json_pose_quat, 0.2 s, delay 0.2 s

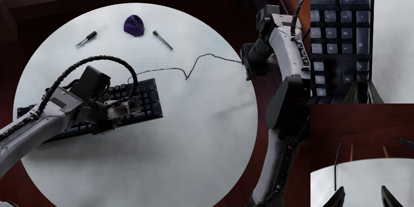R 471 -362 49, 1 0 -100, -99 -10 -1, 57. L 282 64 89, 10 -46 -88, -98 -18 -2, 17. Camera 21 0 868, 37 -6 -93, -2 -100 5
{"right": {"position": [0.471, -0.362, 0.049], "rotation": [0.005, -0.742, 0.670, -0.005], "gripper": 0.057}, "left": {"position": [0.282, 0.064, 0.089], "rotation": [0.148, 0.743, -0.624, 0.194], "gripper": 0.017}}

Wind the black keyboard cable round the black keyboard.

{"right": {"position": [0.465, -0.364, 0.043], "rotation": [-0.004, -0.739, 0.673, 0.005], "gripper": 0.056}, "left": {"position": [0.285, 0.062, 0.105], "rotation": [0.144, 0.732, -0.628, 0.220], "gripper": 0.000}}
